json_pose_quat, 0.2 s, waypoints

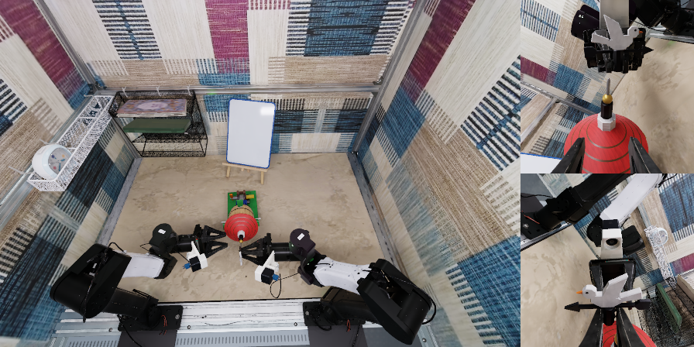R 148 -11 181, 1 100 -3, 51 2 86, 9. L 200 61 164, 6 -100 1, -46 -3 -89, 41. Camera -107 -65 902, 62 -1 -78, -2 -100 -1
{"right": {"position": [0.148, -0.011, 0.181], "rotation": [0.180, -0.196, -0.691, -0.672], "gripper": 0.009}, "left": {"position": [0.200, 0.061, 0.164], "rotation": [0.149, 0.189, -0.679, 0.693], "gripper": 0.041}}

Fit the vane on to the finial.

{"right": {"position": [0.154, -0.010, 0.187], "rotation": [0.177, -0.166, -0.682, -0.690], "gripper": 0.000}, "left": {"position": [0.200, 0.060, 0.164], "rotation": [0.151, 0.191, -0.681, 0.691], "gripper": 0.042}}
